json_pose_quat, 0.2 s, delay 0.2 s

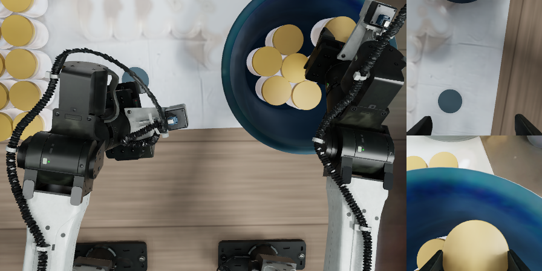R 472 -269 179, 62 -18 -76, -28 -96 0, 54. L 346 56 173, 8 -43 -90, -98 -17 0, 75. Camera 431 -17 855, -18 -3 -98, 0 -100 3
{"right": {"position": [0.472, -0.269, 0.179], "rotation": [0.047, 0.930, -0.131, 0.341], "gripper": 0.054}, "left": {"position": [0.346, 0.056, 0.173], "rotation": [0.143, 0.746, -0.627, 0.173], "gripper": 0.075}}

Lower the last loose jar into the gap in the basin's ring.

{"right": {"position": [0.468, -0.262, 0.144], "rotation": [0.041, 0.939, -0.122, 0.320], "gripper": 0.043}, "left": {"rotation": [0.142, 0.746, -0.628, 0.173]}}
